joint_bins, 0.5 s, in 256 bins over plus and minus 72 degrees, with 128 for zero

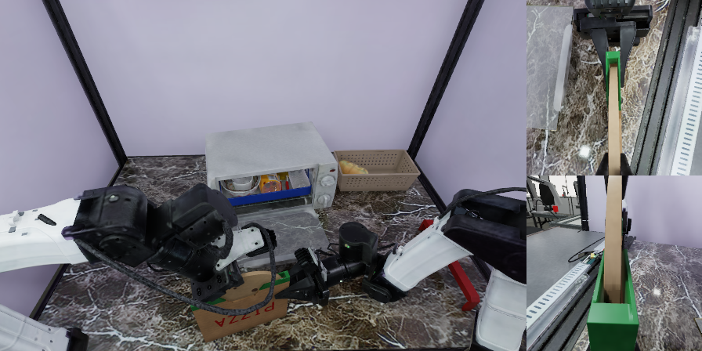R joints 56 106 31 65 -53 -8, 119 -6 123, -29 95 -9, 96 29 0, 15. L joints -76 79 77 -57 -3 -1, 94 71 218, 17 -49 -86, -96 -29 -2, 7. Camera -159 22 684, 75 0 -66, -2 -100 -2

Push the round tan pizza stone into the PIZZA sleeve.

128 128 128 128 128 128 0 128 130 122 133 128 128 0
